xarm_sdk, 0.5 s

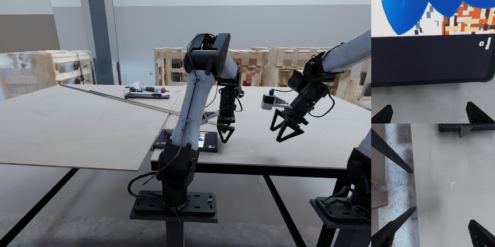R 250 -93 104, 4 52 -85, 99 -10 -1, 91. L 377 65 34, 2 2 -100, 99 -10 2, 92. Camera -426 180 391, 93 5 -36, 6 -100 0
right.set_servo_cartesian([250.0, -93.3, 103.8, -179.0, -31.2, 83.5])
right.set_gripper_position(822)
left.set_servo_cartesian([377.1, 65.0, 34.1, 179.1, -1.2, 84.1])
left.set_gripper_position(824)

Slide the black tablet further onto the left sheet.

right.set_servo_cartesian([250.6, -93.2, 104.7, -179.2, -31.3, 83.4])
right.set_gripper_position(829)
left.set_servo_cartesian([374.4, 60.5, 13.0, 180.1, -2.1, 84.4])
left.set_gripper_position(828)
